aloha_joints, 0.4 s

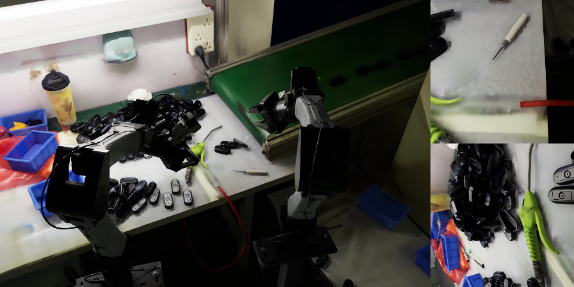R joints -17 66 52 -36 -43 47, 314 -207 205, 65 51 -56, -39 -41 -83, 43. L joints -26 75 49 -26 37 36, 252 -4 155, 19 -76 -63, -97 -25 1, 56. Camera -576 127 935, 73 -18 -66, -24 -97 0
[-0.446, 1.314, 0.859, -0.446, 0.645, 0.636, 0.61, -0.295, 1.153, 0.907, -0.622, -0.752, 0.813, 0.46]

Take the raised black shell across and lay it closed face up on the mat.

[-0.551, 1.437, 1.051, -0.679, 0.436, 0.716, 0.56, -0.300, 1.228, 1.146, -0.749, -0.337, 0.761, 0.63]
